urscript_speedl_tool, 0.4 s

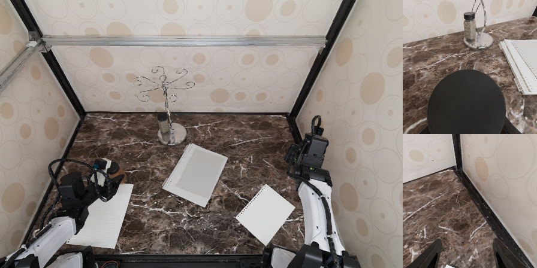R 378 664 462, 38 60 70, 88 0 -48, 65. L -317 765 427, 39 39 83, 90 1 -43, 50. Camera 886, 1 77 64, 100 -1 0

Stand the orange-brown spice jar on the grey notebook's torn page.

speedl(in_tool([0.000, 0.000, 0.000, 0.00, 0.00, 0.00]), a=5) # right
rq_move(81) # right
speedl(in_tool([-0.048, -0.020, -0.109, -0.16, 0.01, 0.05]), a=5) # left
rq_move(150) # left
